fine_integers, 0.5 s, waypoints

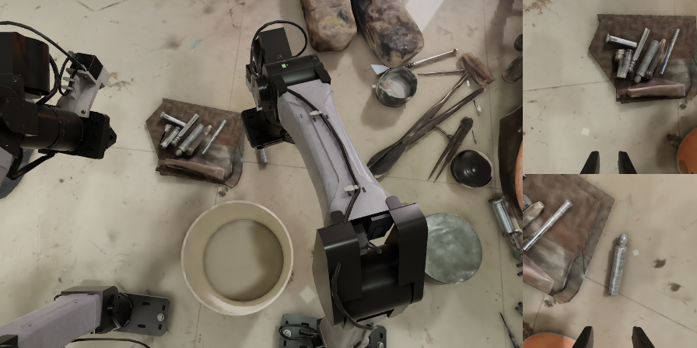R 361 -39 107, 6 16 -99, 45 -89 -12, 31. L 294 227 194, 29 -11 -95, -10 -99 9, 16. Camera 111 -59 749, 26 3 -97, 12 -99 0
36101,-3936,10723,-29155,-6803,-1412,3088,29368,22690,19356,30008,-1289,4587,1563

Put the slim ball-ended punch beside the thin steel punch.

37534,-3179,5531,-30821,-5379,-92,3008,25552,27246,23823,29115,-254,5762,1429
